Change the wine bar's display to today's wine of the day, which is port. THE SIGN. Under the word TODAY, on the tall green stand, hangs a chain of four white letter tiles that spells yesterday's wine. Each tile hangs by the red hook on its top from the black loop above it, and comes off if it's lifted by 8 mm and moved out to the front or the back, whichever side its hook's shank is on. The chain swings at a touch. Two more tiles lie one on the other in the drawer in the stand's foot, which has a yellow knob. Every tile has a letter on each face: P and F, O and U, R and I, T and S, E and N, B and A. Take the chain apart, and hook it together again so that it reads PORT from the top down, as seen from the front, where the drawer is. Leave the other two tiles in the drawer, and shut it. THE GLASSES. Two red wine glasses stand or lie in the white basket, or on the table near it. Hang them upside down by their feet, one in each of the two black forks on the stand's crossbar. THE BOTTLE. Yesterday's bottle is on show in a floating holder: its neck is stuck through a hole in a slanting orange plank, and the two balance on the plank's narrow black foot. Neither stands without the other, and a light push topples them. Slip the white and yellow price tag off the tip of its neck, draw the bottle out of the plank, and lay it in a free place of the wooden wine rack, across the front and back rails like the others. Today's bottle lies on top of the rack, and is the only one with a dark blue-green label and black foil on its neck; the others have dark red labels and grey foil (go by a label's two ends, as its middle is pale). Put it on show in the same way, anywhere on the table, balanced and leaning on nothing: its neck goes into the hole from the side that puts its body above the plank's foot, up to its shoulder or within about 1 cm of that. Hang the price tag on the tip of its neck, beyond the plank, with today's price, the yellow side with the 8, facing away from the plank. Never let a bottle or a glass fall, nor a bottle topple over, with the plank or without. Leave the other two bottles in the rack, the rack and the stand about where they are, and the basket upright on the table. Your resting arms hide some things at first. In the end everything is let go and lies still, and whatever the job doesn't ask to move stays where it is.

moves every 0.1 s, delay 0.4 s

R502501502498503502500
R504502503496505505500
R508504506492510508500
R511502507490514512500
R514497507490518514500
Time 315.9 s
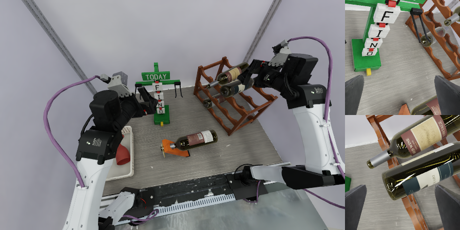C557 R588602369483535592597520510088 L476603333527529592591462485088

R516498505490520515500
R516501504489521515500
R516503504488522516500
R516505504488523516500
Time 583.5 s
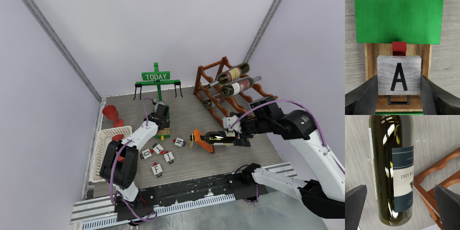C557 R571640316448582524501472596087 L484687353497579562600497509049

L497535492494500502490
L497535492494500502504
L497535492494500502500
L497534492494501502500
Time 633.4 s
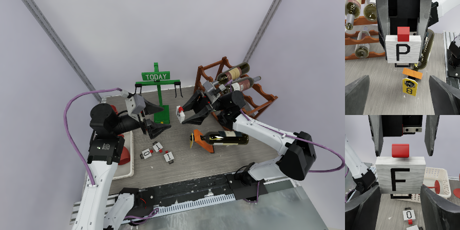C557 R510607317409479465465499594050 L498602314593500537537502407074

R498503501 L500503500
R498503501 L500502500
R498503501
R498503501
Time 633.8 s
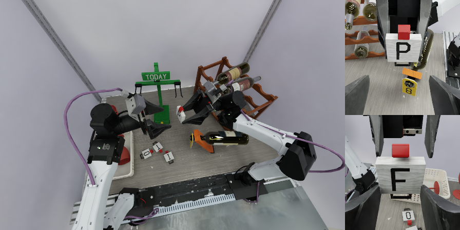C557 R510607317409479465465499594050 L498602314593500536536501407074

R498503501
R499503501
R499502501
R499502502
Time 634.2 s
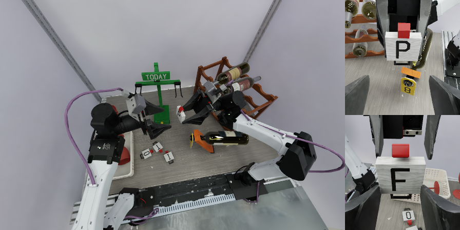C557 R510607317409479465465499594050 L498602314593501536536500407074

R499502501
R499501501
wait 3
L509500503
L517500505499500501500
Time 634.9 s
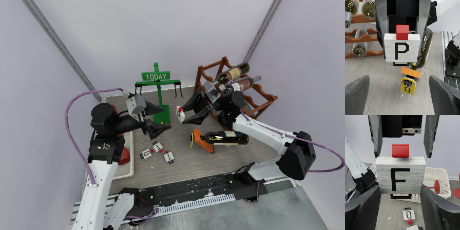C557 R509608317408479466465500594050 L498603314593501536536500407074

L517500506
L515499510499498502500
L511500511500496502500
L511500511501495503500
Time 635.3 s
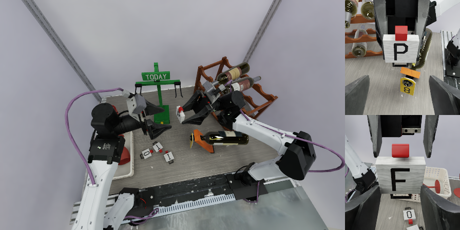C557 R509608317408479466465500594050 L500603313594501533533500406074

L511501510501496502500
L506500509501496502500
L504500510501496502500
L505499509501496502500
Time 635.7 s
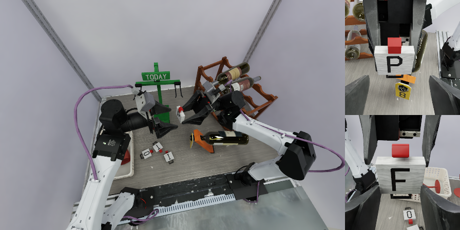C557 R509608317408479466465500594050 L506603314595503532532498405074

L507499508502497502500
L508499507502497502500
L505500507502497501500
L502499507502497501500
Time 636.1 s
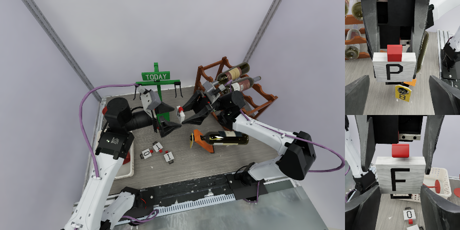C557 R509608317408479466465500594050 L508603316594504533533498406074

L500499506502497501500
L499498506502497501500
L500498505502497501500
L500498504502498500500
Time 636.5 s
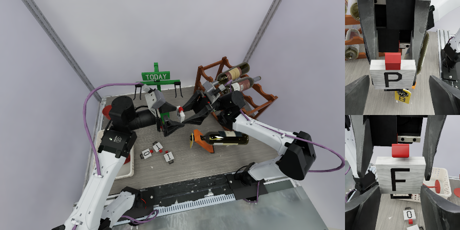C557 R509608317408479466465500594050 L510603316594505533533498406074

L500499503
L499499503
L500499502
L500499502
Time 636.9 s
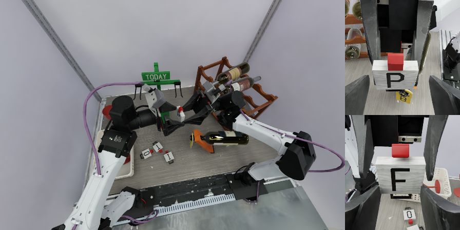C557 R509608317408479466465500594050 L510603317594506535535498406074

hold
hold
hold
hold
L500500500500500500468
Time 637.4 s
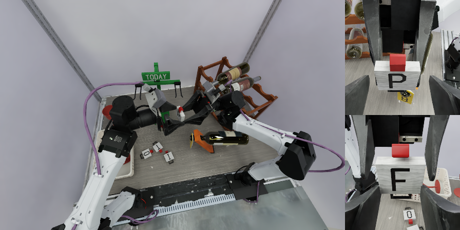C557 R509608317408479466465500594050 L510603317593506535535498406074

L500501500500500500468
L500501500500500500476
L500501499500500500494
L500501499500500500494
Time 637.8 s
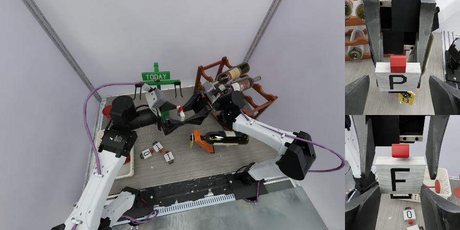C557 R509608317408479466465500594050 L510602317593505535535500406067

L500501499500500500494
L500501500500500500504
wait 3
R500499500501500500521
R500499500501500500521
R500500500501500500518
L500502499
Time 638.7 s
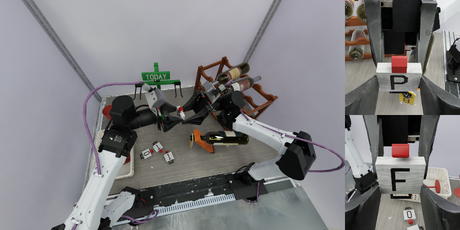C557 R509608317408480466465500594050 L510602318593505536536500407049

L500502499
L500502499
hold
hold
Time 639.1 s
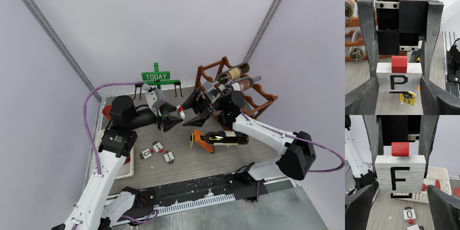C557 R509608317408480466465500594069 L510602318593505536536500407049

hold
R511501504 L488499495
R521503507 L477499491
R532506510 L471499491500498501500
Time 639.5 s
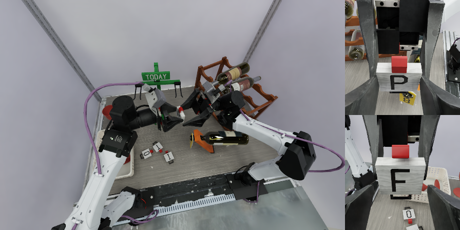C557 R509608317408480466465500594069 L510603318593505536536500407049

R538511509 L470500492500495501500
R535515503498497498500 L477504499499490501500
R530515500498496497500 L482510507498485500500
R523513501495500496500 L483513518497479500500
R518510505493504495500 L483514527497473500500
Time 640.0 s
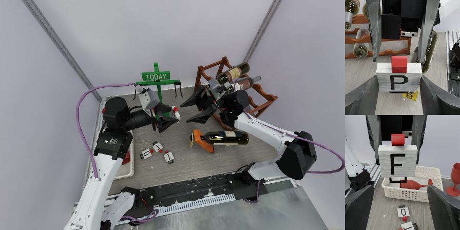C557 R516607323407478469469498595069 L503601317592504540540502408049

R514507508491509495500 L483510532499470499500
R511500507491512495500 L484508533500469498500
R508498506492515495500 L483506533501468497500
R504500511490518494500 L481503535503467497500
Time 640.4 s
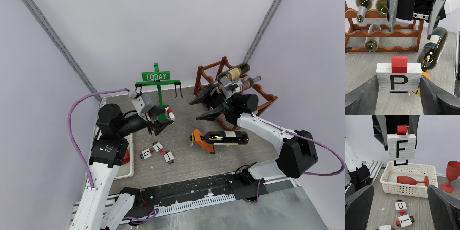C557 R524607326407478471471497596069 L498605319585506553553502415049

R502505515489521493500 L480502534503466496500
R501507517488522491500 L479501534504465496500
R502504515490523490500 L478500533504465495500
R503500512492524489500 L477500534505465495500
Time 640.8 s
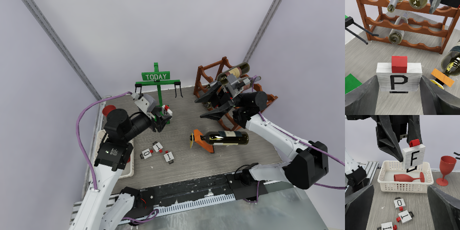C557 R528602325404479482482499598069 L496611327568508573573502432049

R504500506493524487500 L476502535504465495500
R506502503493525485500 L476505535504465495500
R509505503493525483500 L477505534504465495500
R512508503493525482500 L477503532505466495500
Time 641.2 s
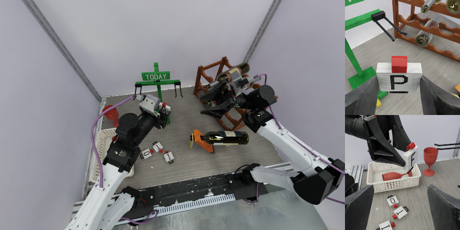C557 R530600328401485505504507600069 L493613334545506589589503455049

R515509502493525481500 L478501533505469494500
R518509501493525481500 L479499533505471494500
R520508500494524481500 L482494537505479494500
R521507501495522483500 L487487538506486495500
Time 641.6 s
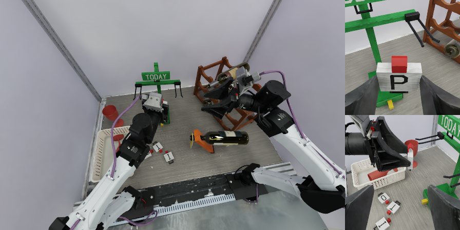C557 R531594327404496527527508596069 L489618343517505598598505483049

R517509503496517486500 L492478531507492494500
R512512504496513488500 L491472529508495494500
R507513505497509490500 L492474526508497494500
R503510503497507492500 L494477525507498495500
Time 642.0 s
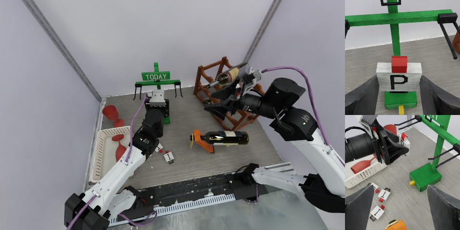C557 R536592325413511547548506587069 L485625352496507600600507503049

R501504501499505495500 L497482523506499495500
R500500500500503497500 L500483520505500496500
R498499500 L500481515505501496500
R497498501500501499500 L499480514505501496500
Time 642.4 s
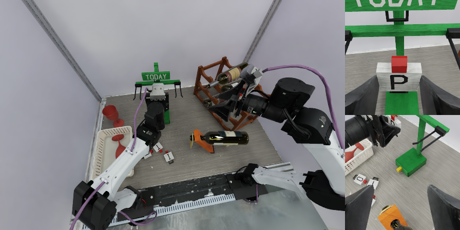C557 R541594326421522558559502580069 L483622359491503600600505508049

R495498500 L499481514505501496500
R494496499500500499500 L499482516505500496500
R494497499 L500485517504500496500
R494497499501500500500 L499485514504501496500
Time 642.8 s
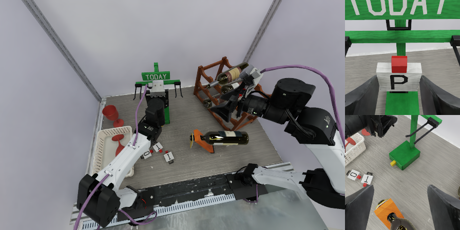C557 R543595326425525561563501577069 L482622363491503600600505508049

R494498500 L499484511504501496500
R493498500 L499483508505501496500
R492498500 L499483507505500496500
R492497499501497501500 L500484507505500496500
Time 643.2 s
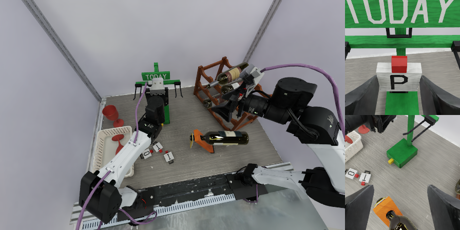C557 R544594326427527563565500576069 L482622365491503600600504509049

R491497499501497502500 L500484507504500496500
R492497499501497502500 L499485506504500496500
R493497500500498502500 L499490504503500497500
R494497500 L499496502
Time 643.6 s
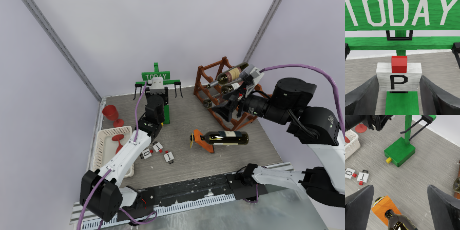C557 R544595326428527564566499575069 L482622366491503600600504509049

R495497500
R497497500 L501502500
R499496499 L500502500
R500497499
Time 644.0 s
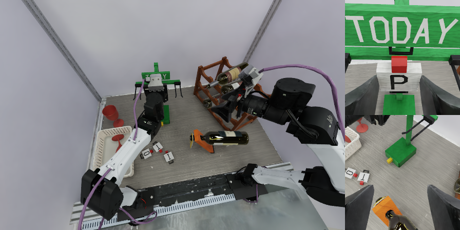C557 R543595326427528563565499576069 L482618368491499600600500509049

hold
hold
hold
hold
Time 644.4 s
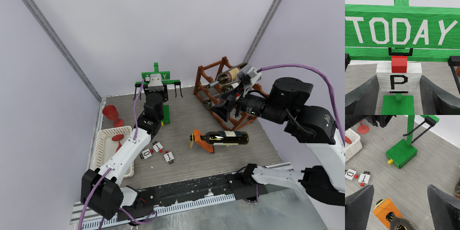C557 R542595326427527563565499576069 L482618368491499600600500509049

hold
hold
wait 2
L500502500
L500502501
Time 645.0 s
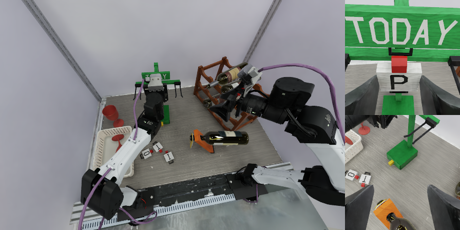C557 R542594326426526562564500577069 L482618368491499600600500509049

L500502501
L500502502
L500501502
hold
L500499502
L500498502
L500498502
L500497502
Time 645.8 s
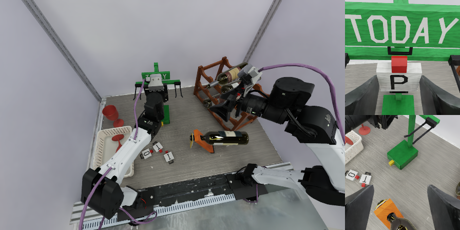C557 R542594326426526562564500577069 L482619368491500600600500509049

L500497501
L500498501
hold
L500500502
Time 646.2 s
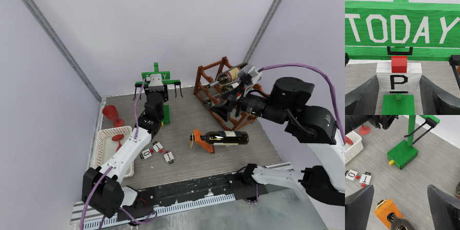C557 R542594326426526562564500577069 L482619369491500600600500509049

hold
L500500502
hold
L500501501
L500500502
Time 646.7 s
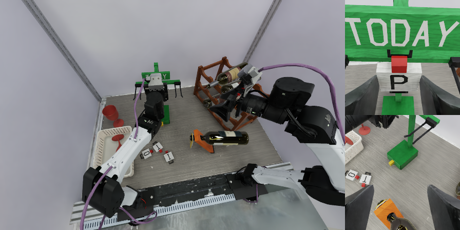C557 R542594326426526562564500577069 L482618369491499600600500509049

L500500502
hold
L500500501
L500500501
L500500502
hold
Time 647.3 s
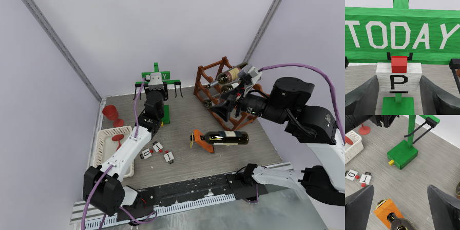C557 R542594326426526562564500577069 L482618370491499600600500509049

hold
L500500501
L500500502
hold
hold
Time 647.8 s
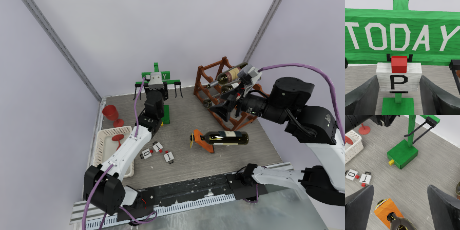C557 R542594326426526562564500577069 L482618370491499600600500509049

L500501501
L500500501
L500500502
L500500502
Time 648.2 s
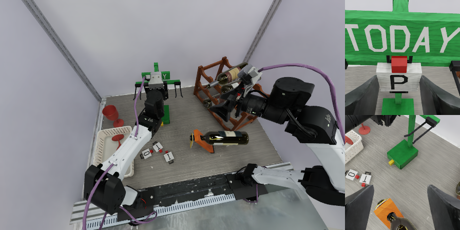C557 R542594326426526562564500577069 L482618371491499600600500509049

hold
L500500501
L500500501
L500500502
hold
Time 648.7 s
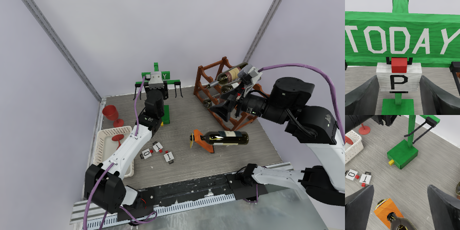C557 R542594326426526562564500577069 L482618371491499600600500509049

hold
hold
hold
hold
L500503500
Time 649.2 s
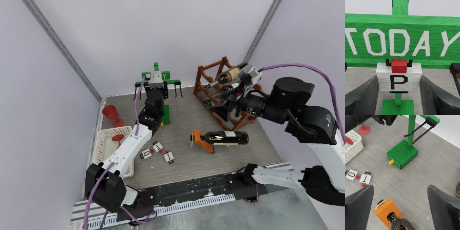C557 R542594326426526562564500577069 L482618372491499600600500509049

L499505501
L499507501
L499509502
L500508501
L500507501
L500507500500501500524
L500507500500501500524
L500506500500501500519
L500507499
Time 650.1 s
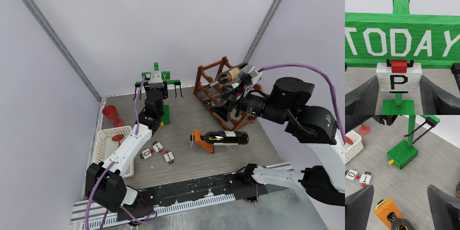C557 R542594326426526562564500577069 L482618372491500600600500509049

L500508499
L500509499
L500506499
L500502488
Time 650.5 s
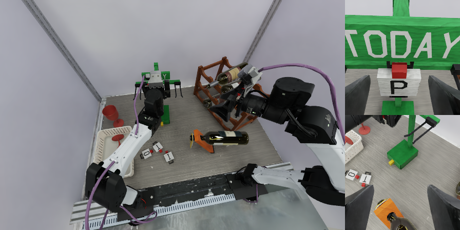C557 R542594326426526562564500577069 L482618373492498600600500508072

L501500476
L501500465499500500500
L502492456500501500500
L501491455497503503500
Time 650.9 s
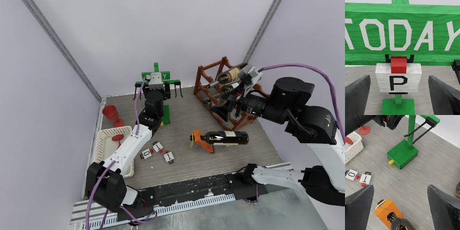C557 R542594326426526562564500577069 L482621372492500600600500508072

L499502457492505507500
L495519463485507511500
L496533466480509515500
L497541468476512517500
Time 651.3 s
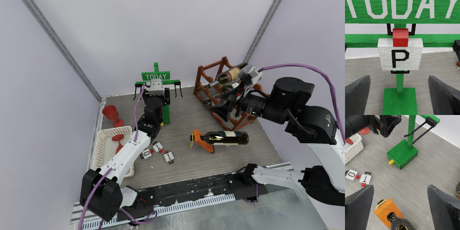C557 R542594326426526562564500577069 L482622363495501600600501505072

L497543469475513518500
L494542469475513518500
L492541469475513518500
L491538468476514518500
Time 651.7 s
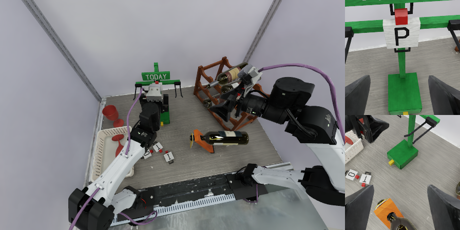C557 R542594326426526562564500577069 L481626354501513599600509498072

L491534467476514517500
L490529467477515516500
L490525467478515515500
L490520467479515514500
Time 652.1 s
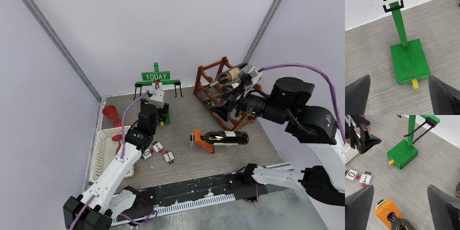C557 R542594326426526562564500577069 L480639347508536593596522483072

L490519468480515514500
L490520467479515514500
L489521468478515514500
L488523468477515514500
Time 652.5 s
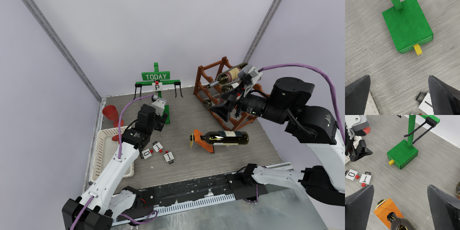C557 R542594326426526562564500577069 L477650339513558581590528466072

L488525468476516514500
L487526467476516514500
L486525466476516514500
L486523466476516513500
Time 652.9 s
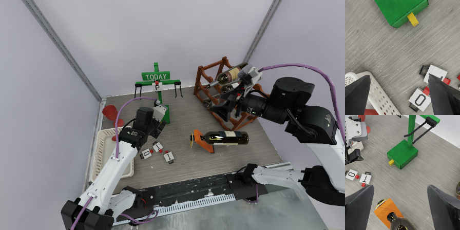C557 R542594326426526562564500577069 L474656332515573567581530449072

L485521466476516513500
L485521466475516512500
L484521466475516512500
L484522466475516511500
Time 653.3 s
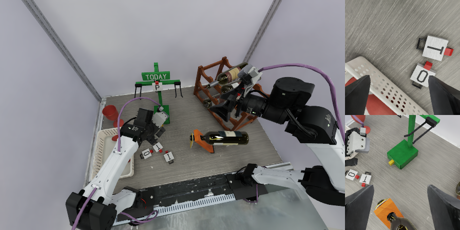C557 R542594326426526562564500577069 L470666324513587547570526433072

L483522466475516511500
L484524468476515510500
L485525469478513509500
L488520473482510507500
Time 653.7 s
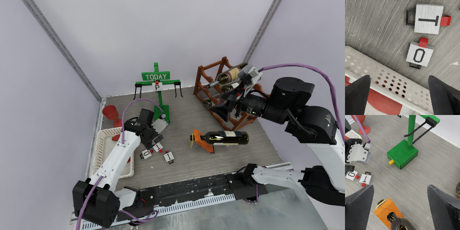C557 R542594326426526562564500577069 L466674317508596526558517420072

L490520476486507506500
L492517480489505505500
L493517483491504504500
L494516487493503504500
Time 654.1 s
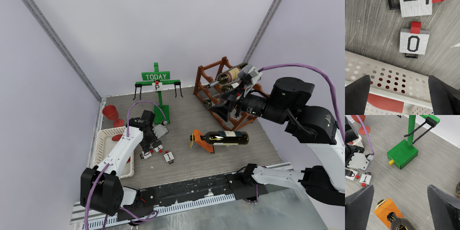C557 R542594326426526562564500577069 L463681312504599510548507413072

L495512489494502503500
L495511490495502503500
L495510491495502503500
L495510490495502503500
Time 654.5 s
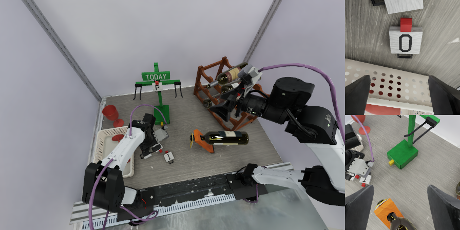C557 R542594326426526562564500577069 L463686310502600504545503411072

L495511490494501503500
L495508490494501503500
L495505490494501503500
L495502489495501503500
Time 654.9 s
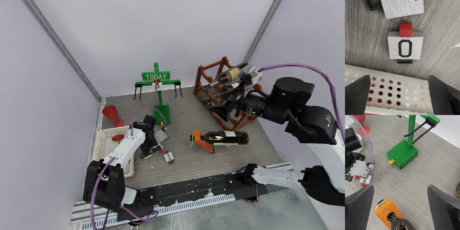C557 R542594326426526562564500577069 L463689310502600504545503411072

L495501488495501503500
L494501487494501503500
L495500488495501503500
L495499490495501503500
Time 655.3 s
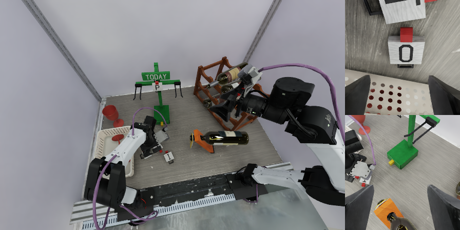C557 R542594326426526562564500577069 L463691310502600504545503411072

L496499492496501502500
L498500494497501501500
L499500498
hold
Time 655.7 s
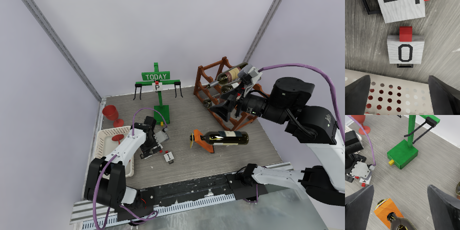C557 R542594326426526562564500577069 L462691309501600503544502410072

hold
hold
L501499502
L501499502
